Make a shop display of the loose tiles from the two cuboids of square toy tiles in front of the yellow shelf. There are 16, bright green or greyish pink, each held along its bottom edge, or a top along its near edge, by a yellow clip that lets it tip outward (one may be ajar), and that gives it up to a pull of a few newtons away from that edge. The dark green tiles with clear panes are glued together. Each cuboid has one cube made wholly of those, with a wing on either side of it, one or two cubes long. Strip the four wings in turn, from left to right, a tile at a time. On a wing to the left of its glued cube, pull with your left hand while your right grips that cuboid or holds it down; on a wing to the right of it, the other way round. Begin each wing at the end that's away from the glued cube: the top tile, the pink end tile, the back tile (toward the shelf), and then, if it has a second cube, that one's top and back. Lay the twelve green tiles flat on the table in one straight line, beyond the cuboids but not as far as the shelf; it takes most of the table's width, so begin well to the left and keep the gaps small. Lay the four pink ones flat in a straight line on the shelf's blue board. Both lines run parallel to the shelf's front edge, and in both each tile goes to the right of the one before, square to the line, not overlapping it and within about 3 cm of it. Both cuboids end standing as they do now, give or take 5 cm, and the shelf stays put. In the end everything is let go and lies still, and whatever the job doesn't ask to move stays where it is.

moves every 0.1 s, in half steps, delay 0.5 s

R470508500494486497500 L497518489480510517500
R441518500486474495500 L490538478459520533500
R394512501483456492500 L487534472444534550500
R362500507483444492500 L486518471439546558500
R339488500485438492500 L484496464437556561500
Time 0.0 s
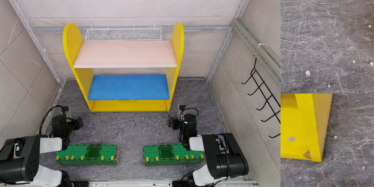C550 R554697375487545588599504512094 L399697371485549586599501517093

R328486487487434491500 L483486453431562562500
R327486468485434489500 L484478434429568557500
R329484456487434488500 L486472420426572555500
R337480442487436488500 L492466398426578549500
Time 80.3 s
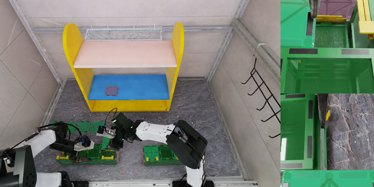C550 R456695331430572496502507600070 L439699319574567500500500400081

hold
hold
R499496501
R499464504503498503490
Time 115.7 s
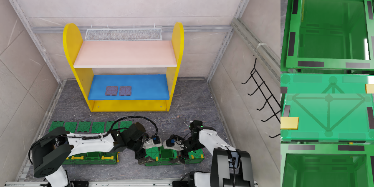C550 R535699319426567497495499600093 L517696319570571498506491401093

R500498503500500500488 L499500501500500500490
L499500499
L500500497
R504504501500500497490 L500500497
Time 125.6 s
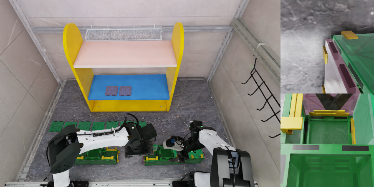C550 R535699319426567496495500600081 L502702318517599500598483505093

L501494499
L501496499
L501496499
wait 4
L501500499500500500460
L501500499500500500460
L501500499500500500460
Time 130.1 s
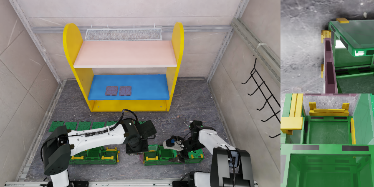C550 R535699319426567496495500600081 L501693317517599500598483505006

L425482500505518521496
L425476550523544529496
L436482601540564536496
L485478651557578533496
L527470676565586526496
L549464679568588529496
L554458679571588532496
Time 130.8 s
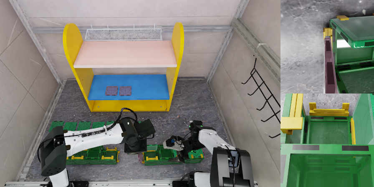C550 R535699319425567496495500600081 L498689317516599501599484498006

L550446677574584540496
L544438678577580546496
L534432680578576557496
L526428683580572567496
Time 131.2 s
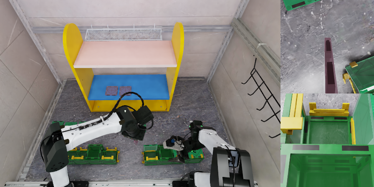C550 R535699319425567496495500600081 L498681338513597523593497462006

L509446684576564580496
L493462680570556590496
L477490668557540586496
L470508656546528577496
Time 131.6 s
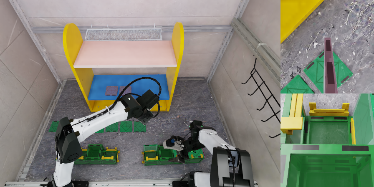C550 R535699319425567496495500600081 L506670363516586549568526432006

L470522616532514551496
L477526582524504527496
L485536546516500512496
L490554526510498507496
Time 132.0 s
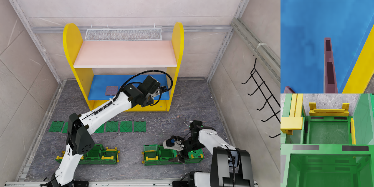C550 R535699319425567496495500600081 L508660388512568572528567432006

L488552513506496505496
L488522511508496500496
L491500510508496497496
L489498509507496498496
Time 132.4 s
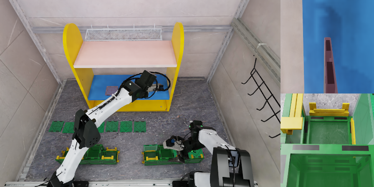C550 R535699319425567496495500600081 L503663404503560580503580440006

L491496510506494497496
L491498510506494497496
L491498510506494497496
L491496510506494497496
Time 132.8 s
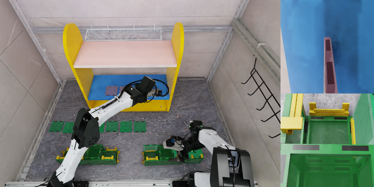C550 R535699319425567496495500600081 L502672405501561579498579439006

L490496508504494498496
L490496508504496498496
L492496506
L496496502
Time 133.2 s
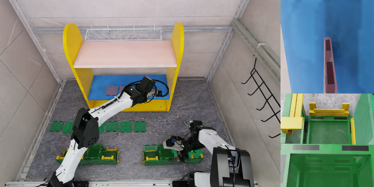C550 R535699319425567496495500600081 L502672405501560580498580440006

L500496500
L501496499
L503496500
L503496500
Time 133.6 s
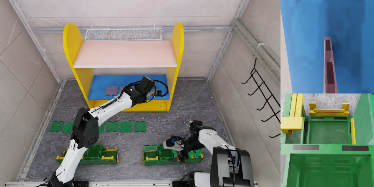C550 R535699319425567496495500600081 L501672406500559581499581441006

L503496500
L503496500
L503496500
L503496500
L503496500
L503496500499500499540
L501496499500500500540
L503496500500500500540
L503496500500500500519
L503496500500500500512
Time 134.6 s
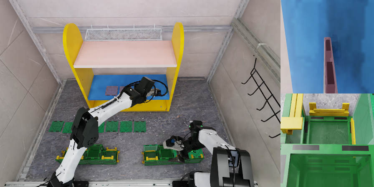C550 R535699319425567496495500600081 L500673406499559581499581441006

hold
L499504499
L499508499
L500506500
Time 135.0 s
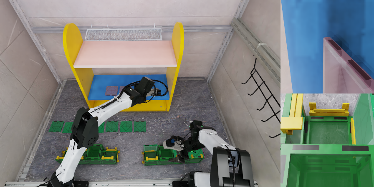C550 R535699319425567496495500600081 L500672406499559581500581441056

L500506500
L500506500
L500500479499498501500
L501496455497498503500
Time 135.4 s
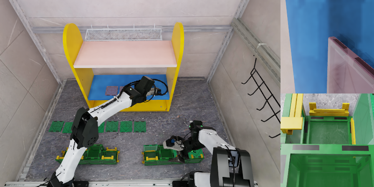C550 R535699319425567496495500600081 L501671406499558581500581442063

L493492439492498506500
L491484427489500509500
L524482417477512487500
L550494405463520466500
L565534378443526456500
L568570351427530453500
L559594324414528458500
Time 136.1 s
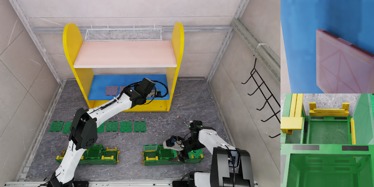C550 R535699319426567496495500600081 L500671401497560580499580440063

L551598309407526459500
L541582303402520462500
L531564296400516464500
L520544299402512468500
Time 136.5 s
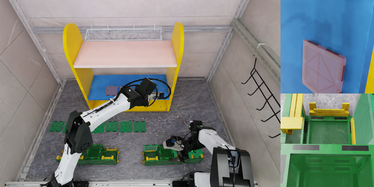C550 R535699319426567496495500600081 L506668389512570570506570429063

L508534300402508474500
L501528329417508481500
L496526356430506485500
L495534401453506490500
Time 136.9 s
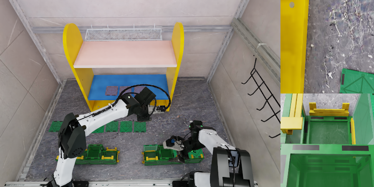C550 R535699319426567496495500600081 L511680364532588536508535407063

L497540435470506492500
L506542457483506492500
L510544466488506492500
L505546464490508493500
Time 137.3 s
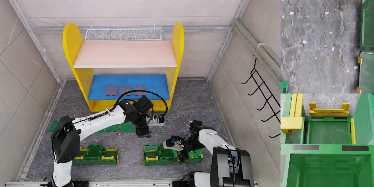C550 R535699319426567496495500600081 L512685340543590499508495400063

L500550462489510498500
L498546479489508498500
L498542496487506499500
L498536496487506499500
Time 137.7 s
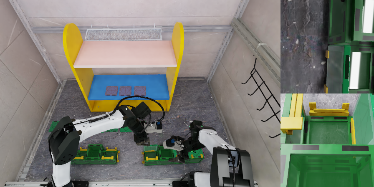C550 R535699319426567496495500600081 L510691332544589489509483402063

L498538487486508501500
L498532487489508501500
L501528484490508499500
L499526483489508501500
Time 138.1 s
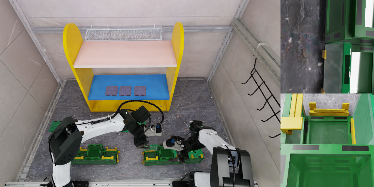C550 R535699319426567496495500600081 L510696330544589488508483402063

L498528485489508501500
L496526486489506501500
L497518489492504500500
L497508492
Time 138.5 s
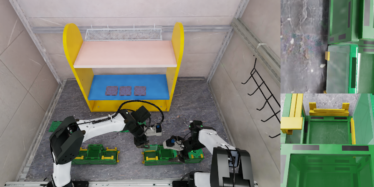C550 R535699319426567496495500600081 L511697331545589488509482402063

L495504493
L496504496
L496504499
hold
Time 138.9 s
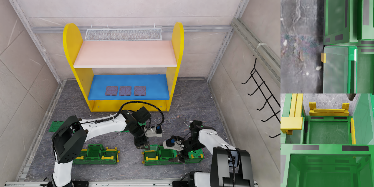C550 R535699319426567496494500600081 L511700330545588484506479402063

hold
L499500501501500501460
L500500500501500501460
L500500500501500501460
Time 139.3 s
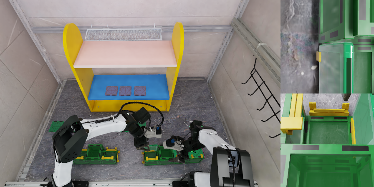C550 R535699319426567496494500600081 L511700329545588481505477403063

L500500500501500501477
L500500500501500501490
L500498494
L500498494
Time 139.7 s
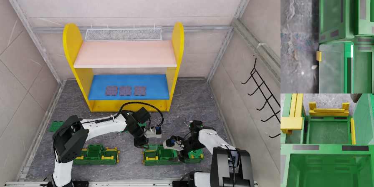C550 R535699319426567496494500600081 L511700329545588481505477403034

L498500496
R503506500500500494490
R507514498500500492490
R518526495498500482490 L506484505501500496496
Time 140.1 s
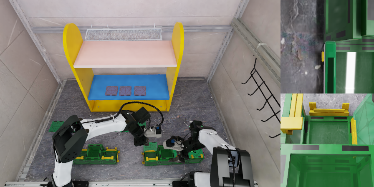C550 R535699319426567496494500600081 L510701330545588483505478403006

R529538489494498473490 L515470511504500490496
R531544487494498471490 L519456515506500487496
R533546487494498471490 L525444517506500484496
R533546487494498471490 L524436519506500484496
R532546486494498471490 L522430520506500484496
R526538489496498475490 L515436516505500488496
R522532490496498480490 L511442512502500491496
R510514498498500490490 L499454507500500497496
R497496503501502501490 L494466503500500500496
R497498503 L496472504
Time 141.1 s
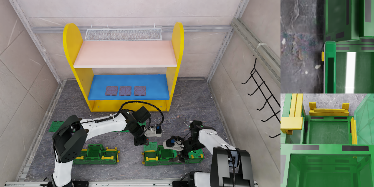C550 R535699319426567496494500600081 L511699330544588483505478403006

L499474507
L503472511505500494496
L508472512505500494496
L509472514507500493496
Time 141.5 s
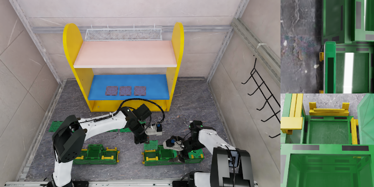C550 R535699319426567496494500600081 L511696331544588482506477403006

L511472515507500493496
L508476512507500493496
L505480510505500494496
L503484506504500496496
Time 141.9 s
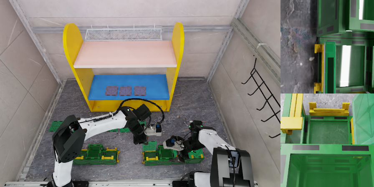C550 R535699319426567496495500600081 L509696329541589480506475403006

L503488506
L503494503
L503498503
hold
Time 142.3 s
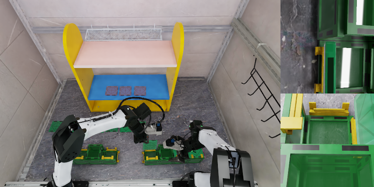C550 R535699319426567497495500600081 L510694330542589480506476403006

hold
L505488537511500499496
L508476575523502499496
L530488619558504496496
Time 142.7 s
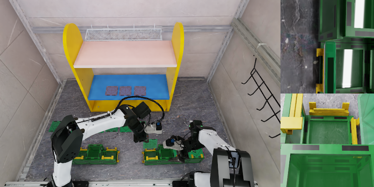C550 R535699319426567497495500600081 L510692331544588482505477403006

L544520642588504496496
L548552635605502503496
L549552633614498506496
L543538617612492507496
L532522607609486507496
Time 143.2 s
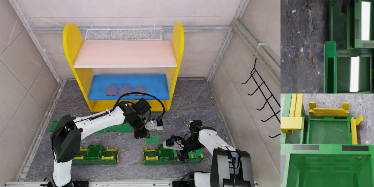C550 R535699319426567497495500600081 L513686338548587489504486401006

L518526576589484505496
L512534549571486505496
L500560527544490505496
L492582515526492504496
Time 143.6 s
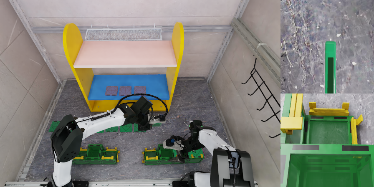C550 R535699319426567497495499600081 L518688356550581529502532405006

L483588509512492505496
L478588504505494507496
L485562502504494504496
L492542503504494501496
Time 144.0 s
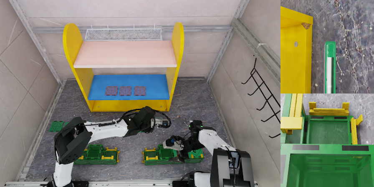C550 R535699319426567497495499600081 L520692364547565559501567426006

L496530504504494501496
L496530504503494503496
L493532502502494504496
L493532502502494504496
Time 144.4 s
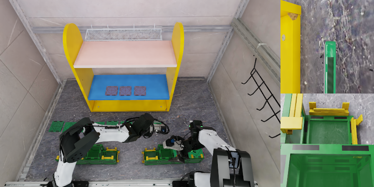C550 R535699319426567497495499600081 L518702364545564563499571429006

L494530500
L494522500
L497510500
hold
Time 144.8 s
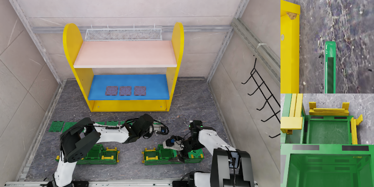C550 R535699319426567497495499600081 L518702364546563563500571430006

hold
hold
hold
hold
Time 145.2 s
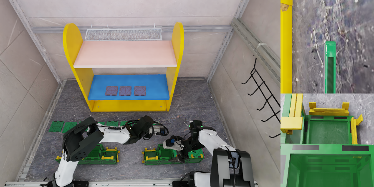C550 R535699319426567497495499600081 L517706365542563565499572430006

R501500499499500501514 L499500499500500500540
R501500499499500501513 L500500497500502500540
R501500499499500501510 L499500499500502500540
L501500499500502500540
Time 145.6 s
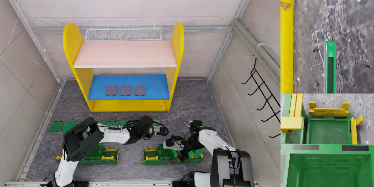C550 R535699319426567497495499600081 L517706365542563565500572431006

L501498499500502500533
L501498499500502500514
hold
hold
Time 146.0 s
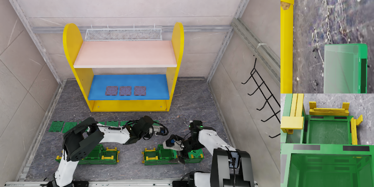C550 R535699319426567497494498600092 L517706365542563565501572431044

hold
R500498503
R499500504501502499500
R504484496499500499500
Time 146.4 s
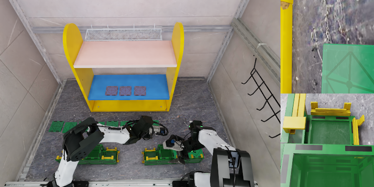C550 R535699319426567496494499600092 L517706365542563565501572431084

R509468490496500499500
R512454489 L498474482500498500500
R512448492500496497500 L495452463500496497500
R522450482493496493500 L493440448497496500500
R531452472484496488500 L492432444497496500500
R571458478485498457500 L514410445478498477500
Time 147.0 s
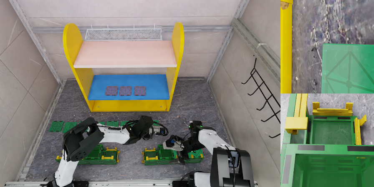C550 R535699318426567495494501600092 L517706365542563565500572431084

R603462485491496427500 L530402443457500455500
R635472490495492401500 L544406407429506444500
R655484489493490388500 L554408371409514439500
R660484491493492388500 L542428344400520450500
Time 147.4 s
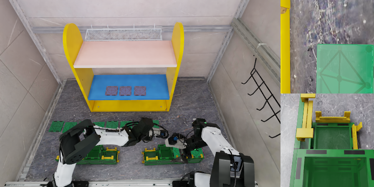C550 R536692318425566495495502600092 L517704360543564564499571430084

R660474496495496393500 L525450326395524464500
R625474514503500416500 L516462348415522475500
R591476528510502439500 L509468376435516482500
R550500516502500462500 L498502412456508495500
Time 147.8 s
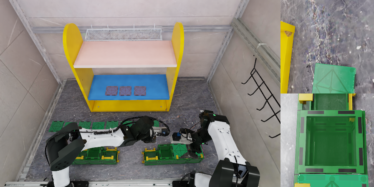C550 R550684320448585495495503600092 L521689349557565551510556418084

R526518507497498476500 L492534434471504506500
R517520505496498483500 L491534457482502508500
R516516503499500486500 L493522475489500506500
R517506505501500487500 L498506487493500502500
